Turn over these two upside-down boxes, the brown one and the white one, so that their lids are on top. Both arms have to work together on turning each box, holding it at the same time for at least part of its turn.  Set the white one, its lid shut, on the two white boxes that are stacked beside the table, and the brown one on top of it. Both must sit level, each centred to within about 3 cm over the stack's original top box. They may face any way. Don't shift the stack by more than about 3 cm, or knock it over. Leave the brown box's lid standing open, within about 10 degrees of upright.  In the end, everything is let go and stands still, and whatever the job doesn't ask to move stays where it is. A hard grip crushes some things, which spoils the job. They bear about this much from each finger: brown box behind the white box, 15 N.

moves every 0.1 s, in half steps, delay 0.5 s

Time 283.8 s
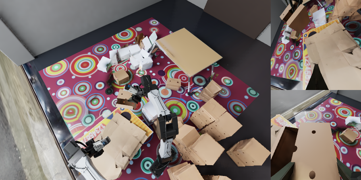C560 R487724367428568511515500599067 L451725294542566563554537425000

R443532438493446510500
R443532438493446510500
R446532438493448510500
R446534438492448509500
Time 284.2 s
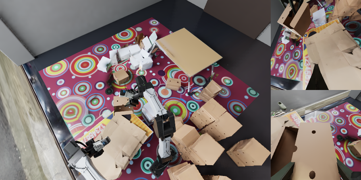C560 R480723356428569491488500599067 L451725294542566563554537425000

R446534438489450509500
R446538441492450512500
R449544443496452513500
R462542459495466511500
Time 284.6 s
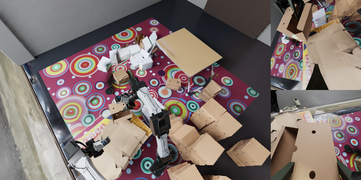C560 R473723346433569472461500592067 L451725294542566563554537425000

R468546464487478505500
R472548468482490499500
R475550471480494495500
R480558475480498495500
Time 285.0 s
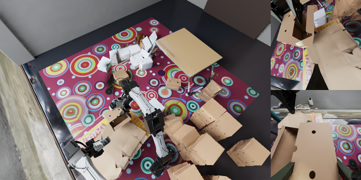C560 R466723335442568455438498578067 L451725294542566563554537425000

R487564482479500494500
R491568483477502492500
R494558483477502492500
R494560483476502494500
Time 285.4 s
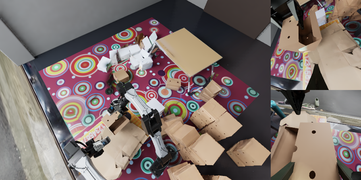C560 R462724330446568450428494569067 L451725294542566563554537425000

R494562483477502492500
R494564483479502494500
R494566483477502492500
R495558482476504494500
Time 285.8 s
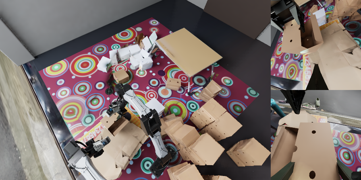C560 R461726330447568450427493568067 L451725294542566563554537425000

R497552483477504492500
R495550482477502492500
R495544482479502494500
R495544485479502494500
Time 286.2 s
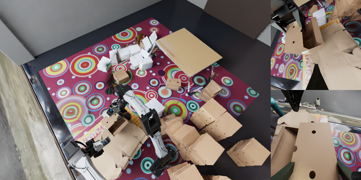C560 R461729330447568450427493568067 L451725294542566563554537425000

R495546485479502494500
R495540485480504495500
R495526487484502496500
R496506493492502500500
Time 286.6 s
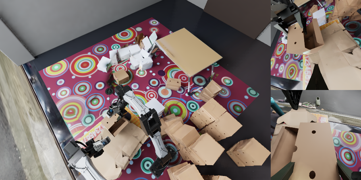C560 R461730330447568450427493568067 L451725294542566563554537425000

R494498500
R499496501
hold
hold
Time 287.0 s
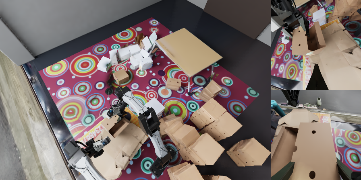C560 R461735328449566445427500569067 L451725294542566563554537425000

hold
L512516517
L524534533
L537550543
